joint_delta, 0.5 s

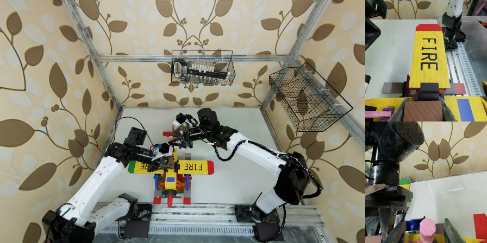R joints 44 92 76 -7 -46 -4, 242 99 310, -5 96 -27, 98 -1 -22, 44. L joints -20 58 55 -57 55 54, 153 100 256, -2 -86 -50, -100 2 2, 32. Camera -124 31 871, 64 3 -77, 2 -100 -2

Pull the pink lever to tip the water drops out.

R500500500501500500501 L500511498499496502468
